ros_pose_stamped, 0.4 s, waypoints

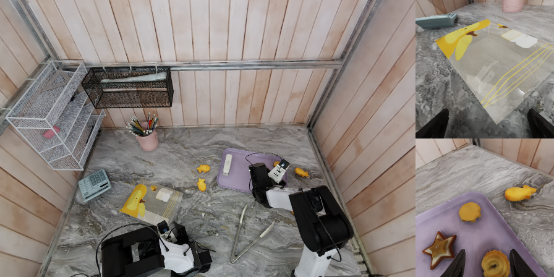R 413 -314 48, 63 -57 -54, -71 -70 -9, 51. L 211 153 22, 80 47 -37, 49 -87 -6, 93. Camera -61 -26 894, 64 0 -77, -2 -100 -2
right_pose: {position: {x: 0.4132, y: -0.3145, z: 0.0484}, orientation: {x: 0.800, y: -0.357, z: 0.458, w: 0.150}}
right_gripper: {position: 0.0509}
left_pose: {position: {x: 0.2107, y: 0.1535, z: 0.0220}, orientation: {x: -0.806, y: -0.193, z: -0.535, w: 0.165}}
left_gripper: {position: 0.0932}

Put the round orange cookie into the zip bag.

right_pose: {position: {x: 0.4013, y: -0.3168, z: 0.0134}, orientation: {x: 0.808, y: -0.379, z: 0.408, w: 0.190}}
right_gripper: {position: 0.0517}
left_pose: {position: {x: 0.2107, y: 0.1535, z: 0.0220}, orientation: {x: -0.806, y: -0.192, z: -0.535, w: 0.166}}
